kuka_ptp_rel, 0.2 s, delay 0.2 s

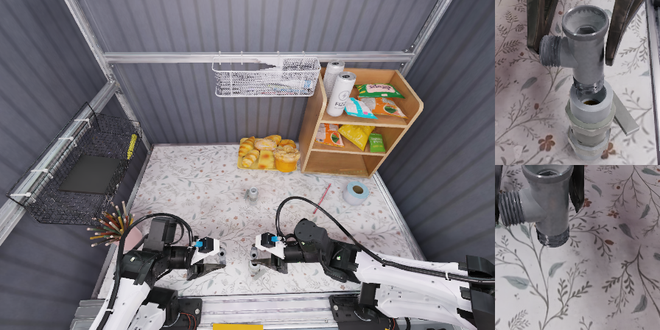R joints 58 68 28 14 -23 -11, 128 33 150, 10 91 -40, 99 -11 0, 40. L joints -10 39 30 -52 60 57, 115 136 160, 9 -89 -45, -100 -10 1, 40. Camera -60 57 791, 64 -1 -77, -2 -100 -1

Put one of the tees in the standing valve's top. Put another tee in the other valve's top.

R: PTP_REL {A1 -0.03, A2 0.02, A3 -0.16, A4 0.14, A5 -0.03, A6 0.00}
R: GRIP(0.0)
L: GRIP(0.0)
